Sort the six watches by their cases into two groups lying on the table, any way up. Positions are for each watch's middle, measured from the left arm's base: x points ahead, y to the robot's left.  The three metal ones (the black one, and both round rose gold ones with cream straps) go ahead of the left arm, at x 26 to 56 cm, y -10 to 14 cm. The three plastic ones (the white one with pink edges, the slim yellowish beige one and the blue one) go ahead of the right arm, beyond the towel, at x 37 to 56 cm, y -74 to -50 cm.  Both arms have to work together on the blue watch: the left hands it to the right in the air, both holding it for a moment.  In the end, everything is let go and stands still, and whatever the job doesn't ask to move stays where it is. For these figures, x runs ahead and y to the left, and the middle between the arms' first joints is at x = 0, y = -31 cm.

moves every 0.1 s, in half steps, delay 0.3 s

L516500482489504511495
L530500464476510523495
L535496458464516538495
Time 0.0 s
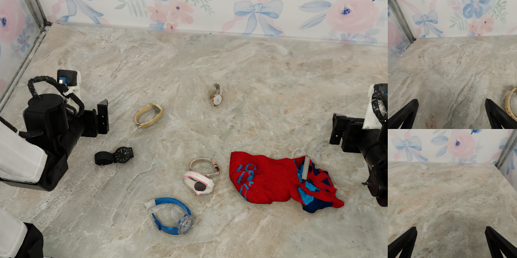C553 R590647370514540591599496486092 L435649384504534594600505494091

L525502459453520550500
L516520462442524557495
L513540452433528560500
L511546442431532560495
L513540436432538558500
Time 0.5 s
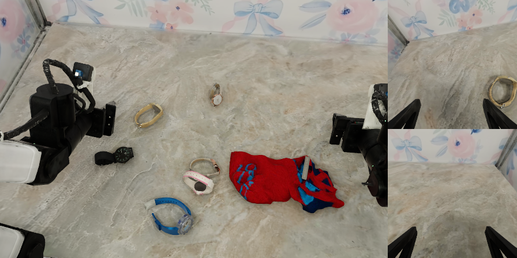C553 R590647370514540591599496486092 L442644380507545589597518483084

L511530436434542554500
L511526438433546550500
L513526438433550546494
L516524434432554542494
L518520431434558536494
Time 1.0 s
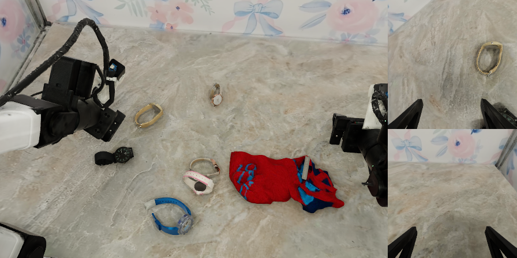C553 R590647370514540591599496486092 L447646374504577564579537451079

L520516431435560530500
L520512429434560524500
L520510429434562520500
L527506422437558515494
L534502413443554511494
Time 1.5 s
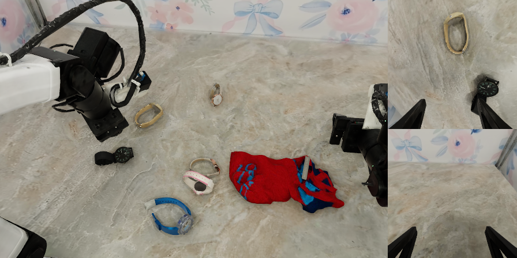C553 R590647370514540591599496486092 L452648368501594535552529420070

L525500425457538507495
L510498445470522503500
L498498464482510502500
L495498476486504502500
L496498482490504501500
